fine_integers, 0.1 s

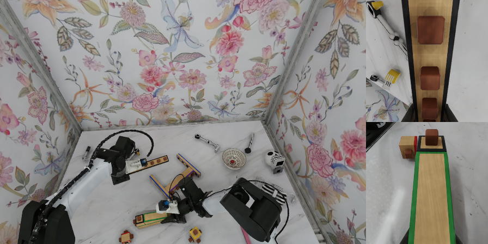R 215 60 17, -15 85 -50, 98 17 0, 31. L 373 238 122, 34 24 -91, -87 -29 -40, 31. Camera -60 -28 866, 70 -3 -72, -6 -100 -2
21532,6040,1721,-14209,-16892,-8158,3121,37278,23792,12172,-22379,15635,-1929,3123

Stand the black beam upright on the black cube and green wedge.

21353,5974,2030,-14169,-16894,-8122,0,37292,23485,12128,-22398,15710,-2076,0
